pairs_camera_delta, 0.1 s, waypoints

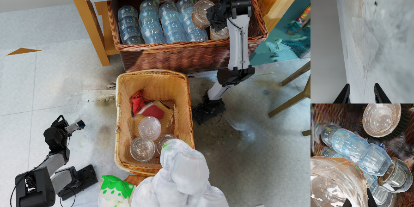R 256 -376 905, -10 -18 98, 47 86 20, 18. L -491 84 1040, -27 -65 71, 12 71 69, 39. Camera 1079, 0 -38 -92

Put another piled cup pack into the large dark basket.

R: position x=+38 y=-23 z=+20 rotation rx=+0.8 ry=+6.2 rz=+13.1 grip=-18 | L: position x=+1 y=-3 z=-3 rotation rx=+0.7 ry=+0.2 rz=+0.6 grip=+1
